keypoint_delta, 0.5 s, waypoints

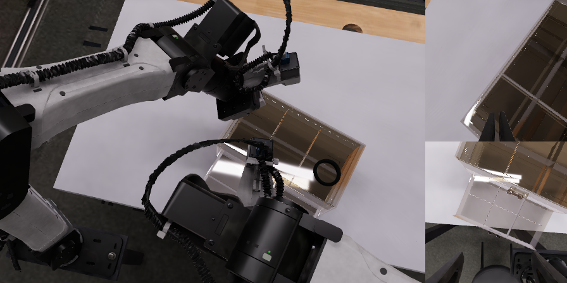R 53 547 79, 6 94 34, 99 -1 -14, 77. L 83 591 288, 62 79 7, 10 1 -100, 6. Camera 709, 0 94 34, 100 0 0

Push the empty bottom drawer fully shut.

R456571481554489549532491466 L494504499493506492491507501
